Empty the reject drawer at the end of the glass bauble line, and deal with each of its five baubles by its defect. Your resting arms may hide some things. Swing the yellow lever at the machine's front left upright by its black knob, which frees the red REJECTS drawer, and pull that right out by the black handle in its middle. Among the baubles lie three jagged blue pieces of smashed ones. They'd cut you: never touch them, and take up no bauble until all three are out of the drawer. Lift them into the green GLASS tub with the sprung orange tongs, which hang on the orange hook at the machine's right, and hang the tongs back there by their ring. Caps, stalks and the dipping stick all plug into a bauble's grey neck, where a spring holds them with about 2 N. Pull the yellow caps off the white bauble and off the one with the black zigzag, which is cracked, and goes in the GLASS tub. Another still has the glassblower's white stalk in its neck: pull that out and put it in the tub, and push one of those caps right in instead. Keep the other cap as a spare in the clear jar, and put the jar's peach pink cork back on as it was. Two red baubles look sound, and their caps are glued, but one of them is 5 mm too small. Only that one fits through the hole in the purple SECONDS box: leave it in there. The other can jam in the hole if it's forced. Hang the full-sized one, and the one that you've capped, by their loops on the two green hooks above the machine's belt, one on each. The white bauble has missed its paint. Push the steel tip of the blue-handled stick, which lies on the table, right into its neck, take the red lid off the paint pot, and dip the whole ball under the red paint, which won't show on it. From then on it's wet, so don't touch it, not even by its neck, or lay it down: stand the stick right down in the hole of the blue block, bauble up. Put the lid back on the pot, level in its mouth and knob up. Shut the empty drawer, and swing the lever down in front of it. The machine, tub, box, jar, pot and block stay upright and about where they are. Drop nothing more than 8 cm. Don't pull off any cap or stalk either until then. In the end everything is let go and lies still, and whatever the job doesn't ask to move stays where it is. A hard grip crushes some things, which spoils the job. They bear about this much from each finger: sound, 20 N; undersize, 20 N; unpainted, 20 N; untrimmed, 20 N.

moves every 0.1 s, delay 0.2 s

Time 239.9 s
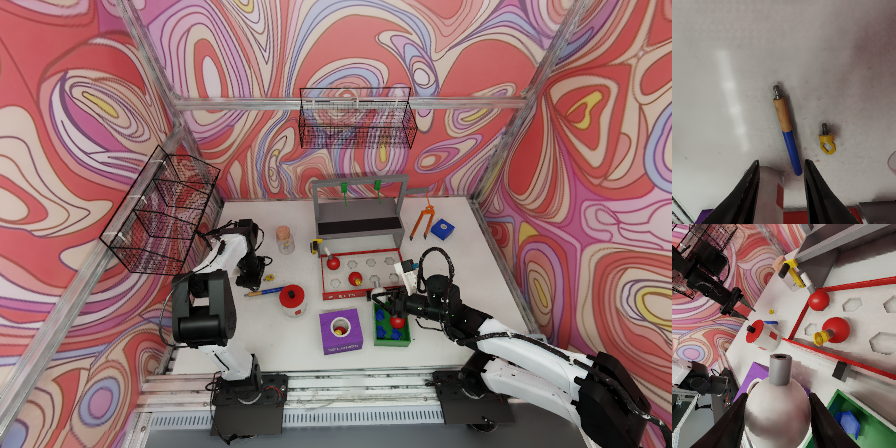C550 R528688335418537544556566549050 L434707355498600499499501600039

L494506497500485504500
L494506497499489504500
L494504498499493504500
L495503498499496503500
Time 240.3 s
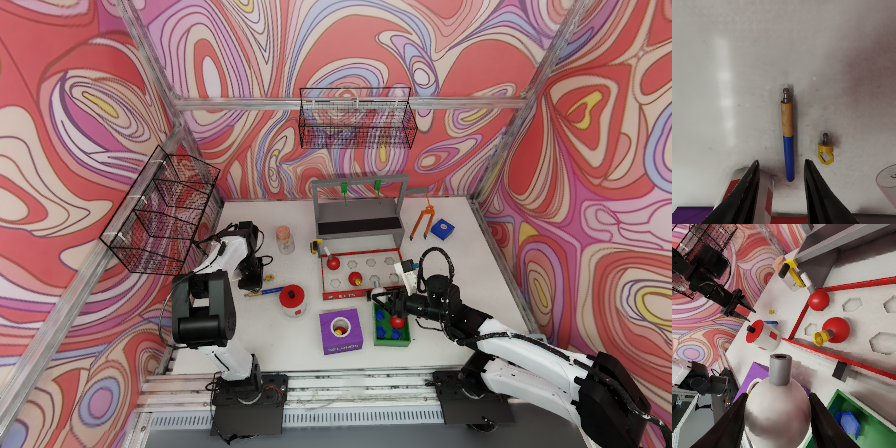C550 R528688335418537544556566549050 L433708354497600500484500599039

L495503498499498503500
L495503497498499503500
L495503497498499503500
L496503497498499503500
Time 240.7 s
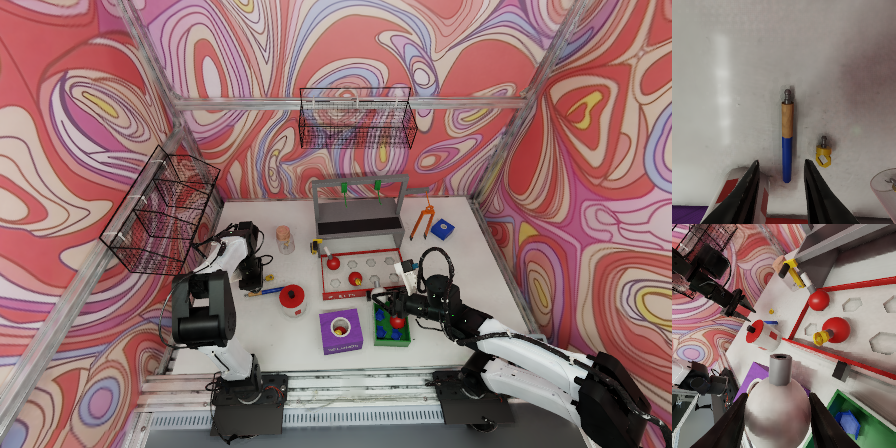C550 R528688335418537544556566549050 L433708355496600500481499598039

L497503497
L498503498
L499502499
L500502499
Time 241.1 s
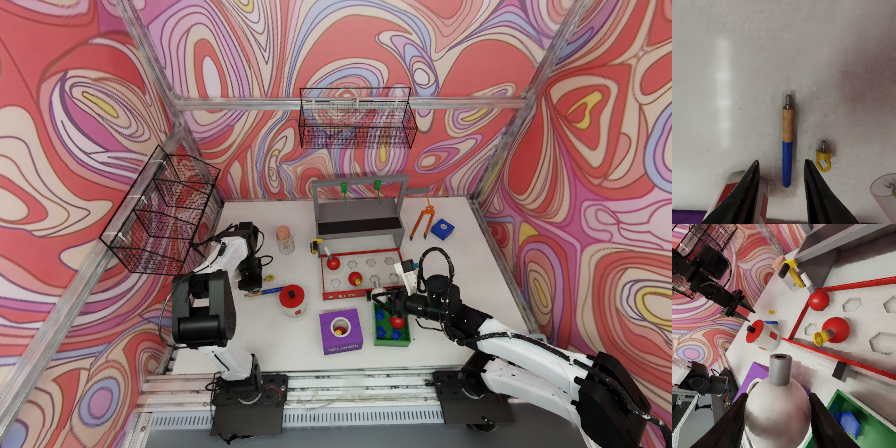C550 R528688335418537544556566549050 L432708354494600499480499598039

L501502499
L501502499
L501502499
L501502499
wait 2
